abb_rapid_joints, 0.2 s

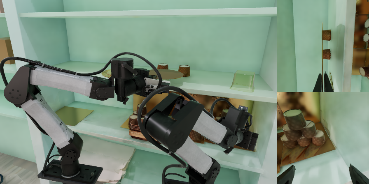R joints -43 47 10 13 -14 -7, 240 -397 120, 82 -42 -39, -46 -89 1, 91. L joints -71 60 44 15 -44 90, 221 -46 344, 89 -45 0, 0 1 -100, 3. Camera -522 -154 553, 92 21 -34, 23 -97 0
T_ROB_R: MoveAbsJ [-43.0,47.2,10.2,12.6,-13.9,-6.6], vmax, fine, tool0;
T_ROB_R: g_MoveTo 90.5;
T_ROB_L: MoveAbsJ [-71.1,60.3,44.4,14.8,-44.1,90.3], vmax, fine, tool0;
T_ROB_L: g_MoveTo 2.7;

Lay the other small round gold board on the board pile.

T_ROB_R: g_MoveTo 90.8;
T_ROB_L: MoveAbsJ [-70.0,59.3,44.9,13.5,-42.9,90.2], vmax, fine, tool0;
T_ROB_L: g_MoveTo 0.0;
